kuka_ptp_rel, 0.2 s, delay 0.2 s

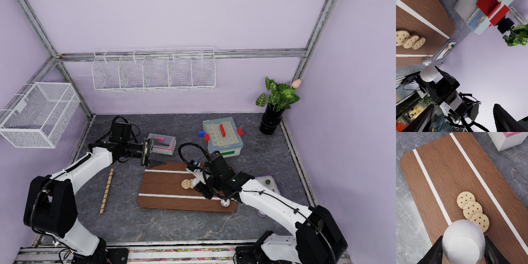R joints 39 74 46 -24 -12 -16, 244 -68 112, 35 54 -77, 84 -54 0, 47. L joints -13 95 67 -22 64 -87, 334 67 198, 6 -94 -33, 71 -19 68, 69. Camera -118 -63 881, 64 -1 -77, -2 -100 -1

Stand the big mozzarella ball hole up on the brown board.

R: PTP_REL {A1 1.10, A2 0.43, A3 -2.92, A4 9.45, A5 1.63, A6 7.18}
R: GRIP(3.5)
L: PTP_REL {A1 -0.03, A2 -0.02, A3 -0.02, A4 0.04, A5 -0.02, A6 -0.06}
L: GRIP(69.8)
